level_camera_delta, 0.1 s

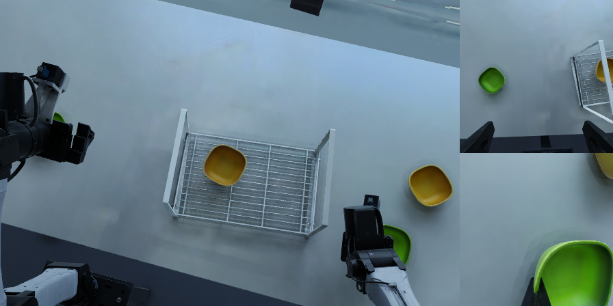R 321 1028 126, 38 88 28, 92 -33 -21, 3. L -296 744 292, 14 88 46, 96 0 -29, 95. Camera 1057, 0 95 32, 100 0 0

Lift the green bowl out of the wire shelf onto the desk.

R501500499500500500522
